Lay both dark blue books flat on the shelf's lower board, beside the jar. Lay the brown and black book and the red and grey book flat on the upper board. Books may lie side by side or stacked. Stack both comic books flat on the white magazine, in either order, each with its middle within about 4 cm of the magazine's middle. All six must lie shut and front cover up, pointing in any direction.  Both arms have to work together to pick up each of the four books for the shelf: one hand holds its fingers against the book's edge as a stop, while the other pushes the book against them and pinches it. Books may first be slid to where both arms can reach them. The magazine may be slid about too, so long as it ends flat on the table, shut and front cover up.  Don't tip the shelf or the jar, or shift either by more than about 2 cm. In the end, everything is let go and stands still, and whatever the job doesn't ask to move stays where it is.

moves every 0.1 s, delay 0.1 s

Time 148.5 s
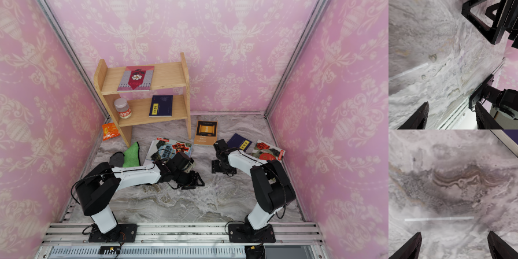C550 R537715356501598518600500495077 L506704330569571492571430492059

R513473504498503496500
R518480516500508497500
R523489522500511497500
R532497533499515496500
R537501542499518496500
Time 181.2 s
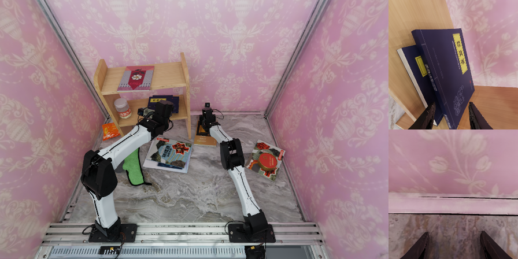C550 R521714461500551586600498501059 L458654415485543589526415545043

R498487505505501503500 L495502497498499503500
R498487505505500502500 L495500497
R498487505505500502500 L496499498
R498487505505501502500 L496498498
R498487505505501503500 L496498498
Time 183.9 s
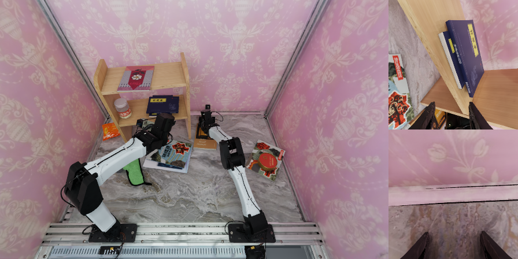C550 R519715454501556583600503497059 L462659392495548588534418547041

R484597406455489491500 L547545449486541500489
R485596403455488490500 L551549443485545500493
R487594403455487490500 L551549436485548498488
R489591403455486489500 L551546432486549496492
R492588403456485488500 L547542429487549494488
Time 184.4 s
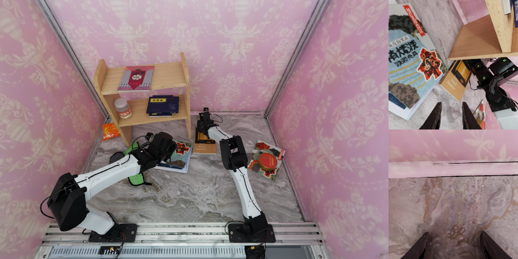C550 R516716443497566575600503501059 L475680369533565568559429540023

R493586403456485488500 L544539426488548493492
R495584402456485488500 L539541423488547492489
R496581402456485488500 L534543421487546492493
R498579400455486488500 L529538427488541492494
R500576400455486487500 L525532434489537492500
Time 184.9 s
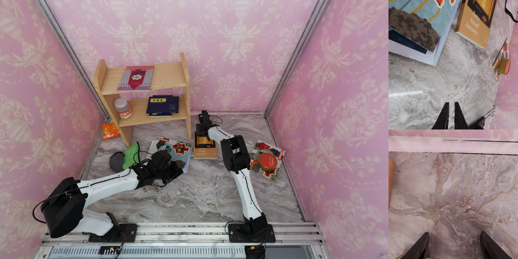C550 R513716433492574566600503509059 L485699340562574528572433518007

R501573400455486487500 L521526449491529493493
R503570400456486487500 L516524460493522495500
R504568401456486487500 L510521475495514497500
R505565402457487487500 L507519485496508498500
R505558409460487488500 L505514492497504499500
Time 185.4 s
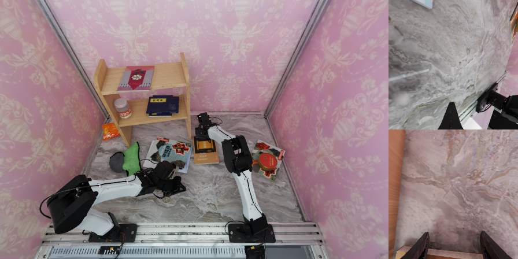C550 R511716423490583555599502516059 L489708327568573507572431505000

R505550416463488489500 L503511493497503499500
R507554418462489488500 L503507493497503499500
R509557420462491487500 L503506494497503499500
R509551430465492488500 L503506494497502500500
R508546441469494489500 L503506494497502500500
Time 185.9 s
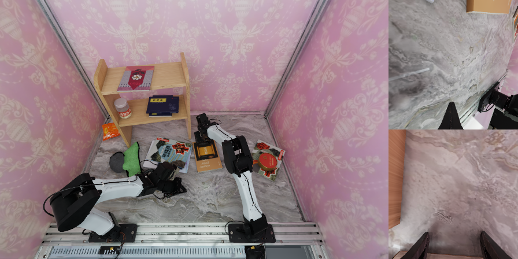C550 R511718413490591540597501523059 L489709327569572506572431505000

R506540454475495492500 L502506494497502500500
R504535464481496494500 L502506494497502500500
R500523480489496496500 L502506494497502500500
R496511496497497499500 L502506494497502500500
R496506501498497499500 L502506494497502500500
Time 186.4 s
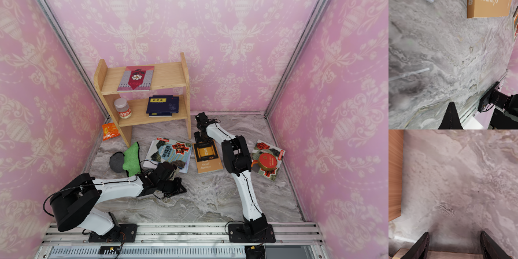C550 R511718412490593536597501524059 L489709327569572506572431505000

R495501505 L502506495497502500500
R495501505499498500500 L502504496
R495501505 L501502498
R497500503502500501500 L501497503500499499500
R498499503502501501500 L501494507501497499500
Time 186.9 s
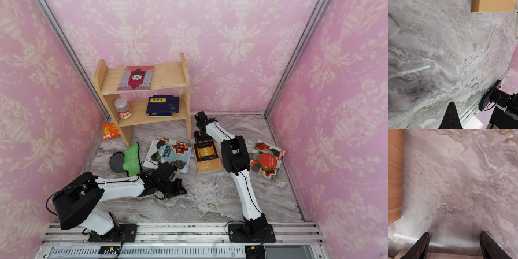C550 R510718413491594534597500526059 L489711325569573503573431505000

R498499503 L501494507501497499500
R498500503 L501494507501497499500
R497500503 L502494506
R497500503 L502494506
R497499503 L502494506
R497499503 L502494506
R497500503 L502494506
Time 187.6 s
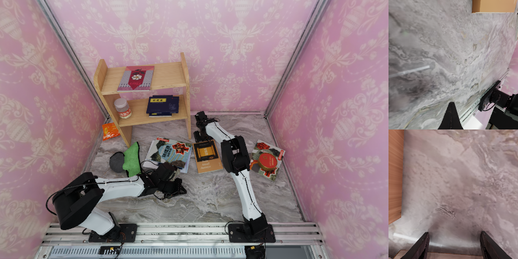C550 R510718413491594534597500526059 L489711326568573503573432507000

R497500503 L502494506
R498500503 L502494506
R497500503 L502494506
R497500503 L502494505
R497499503 L502494504
R497499503 L502494503
R498499503 L502494503
R497499503 L502494502
R497500503 L502495502
R497500503 L502495502
R497500503 L502495502
R497500503 L502495502
R497499503 L502495502
R498500503 L502495502
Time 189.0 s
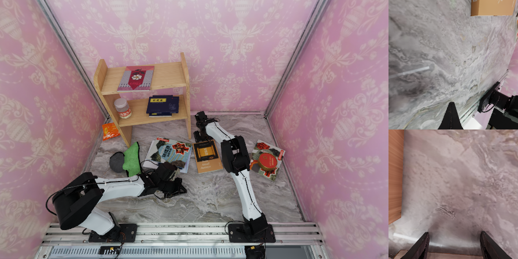C550 R510718413491594534597500526059 L489710326568573505572431507000

R498500502 L501496501
R498500502 L501497501
R498499501
R499500501
hold
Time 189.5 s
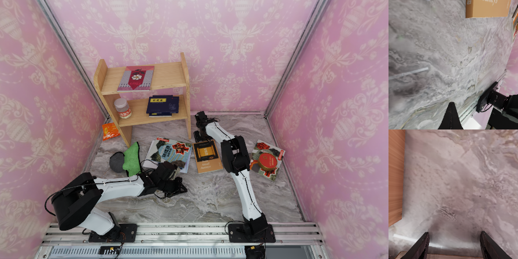C550 R510718413491593535597500526059 L490709327569572505572431506000

hold
hold
hold
hold
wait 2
R509502501501505499508
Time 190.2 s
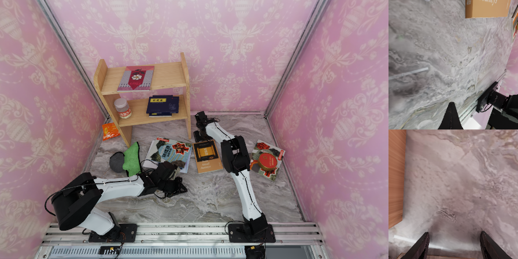C550 R510718414490593535597501525059 L490709327569572505572430506000

R520504502501509499508
R519508498499509498510
R514513493496507497506
R514519482491505495500
R514524472487503494500
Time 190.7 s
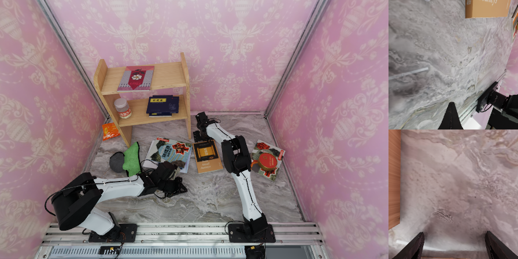C550 R511717414491592538598502520071 L490709327569572505572430506000

R515529456481501493500
R515533442475501492500
R517532438473501493500
R517530438472502493500
R518528435472502493500
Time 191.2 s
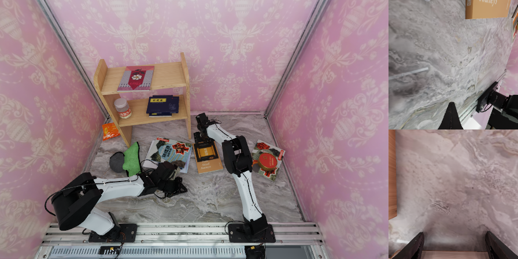C550 R512718410492593536598501518071 L490709327569572505572431506000

R519527431471502493500
R519525430473502493500
R517523432474502494500
R516522433476501494500
R515521435478501495500
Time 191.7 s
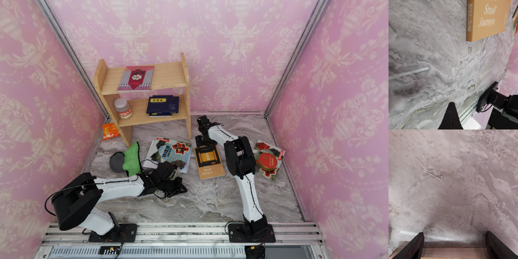C550 R515718401494596528599501515071 L490709327569572505572431506000

R515520435479501495500
R515519436480502496500
R515517438481502496500
R515516439481502496500
R514515441482502496500
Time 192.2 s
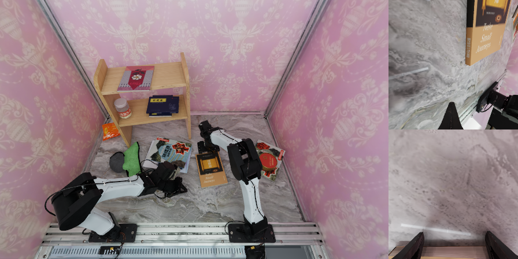C550 R518718388496597524599501514071 L490709327569572505572431506000

R514514443483502496500
R515514444485502495500
R516513445486501495500
R516513445487501495500
R516512446487501495500
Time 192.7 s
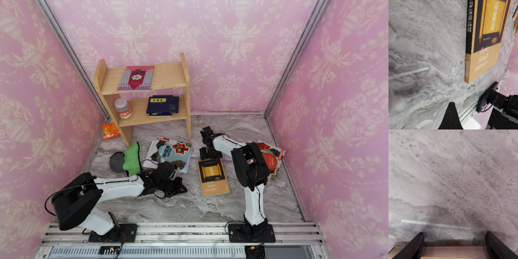C550 R521718377497598522599501512071 L490709327569572505572431506000

R500500500500500500500
R500500500
R498500505
R499501503
R499501503
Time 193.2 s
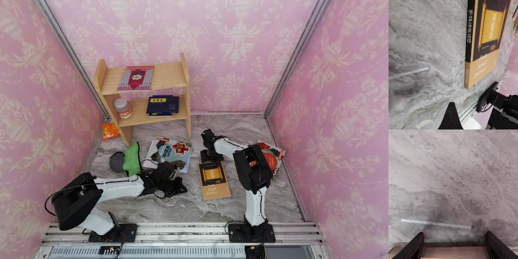C550 R522718375497598522599500511071 L490709327569572505572431506000

R495503498496495499500
R491506493494490499500
R493508488493489498500
R494510482492489498500
R497510477492494498500
R500511473493497498500
R503511466492499497500
